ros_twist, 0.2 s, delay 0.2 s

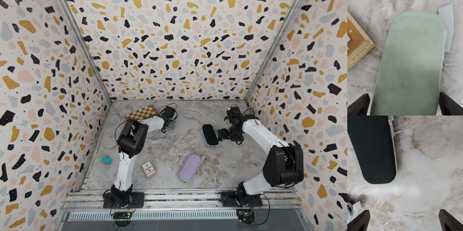R 296 -271 121, 16 1 -99, 0 -100 -1, 91. L 480 106 36, 58 5 -81, -15 -97 -16, 91. Camera -145 62 870, 64 -2 -77, -1 -100 1

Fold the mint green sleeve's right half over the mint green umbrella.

right_twist: {linear: {x: 0.000, y: 0.000, z: 0.000}, angular: {x: 0.00, y: 0.00, z: 0.00}}
right_gripper: {position: 0.092}
left_twist: {linear: {x: 0.001, y: 0.001, z: 0.030}, angular: {x: 0.02, y: 0.02, z: 0.00}}
left_gripper: {position: 0.092}
